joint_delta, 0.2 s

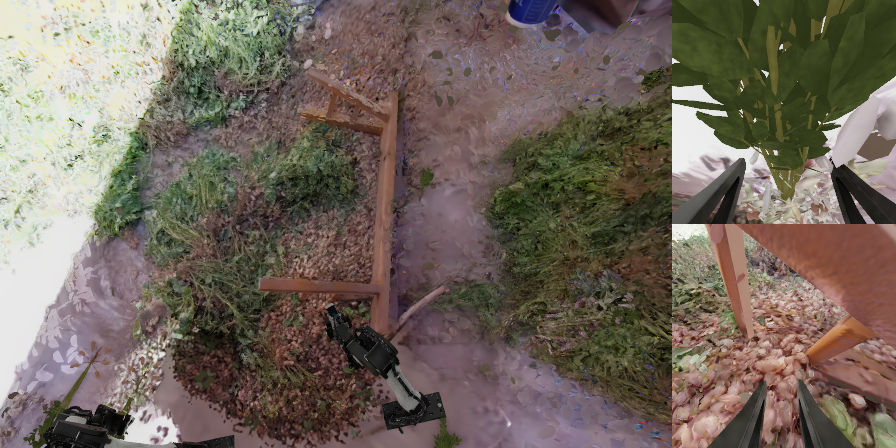R joints 35 133 39 67 15 6, 393 -135 88, 85 29 -44, 33 -95 2, 32. L joints 67 140 78 -31 8 -86, 173 703 -3, 12 -9 -99, 46 89 -2, 85. Camera 70 -101 1520, 44 -8 -89, -18 -98 0

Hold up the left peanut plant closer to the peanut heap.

R502493498498504502501 L502506500506501504499
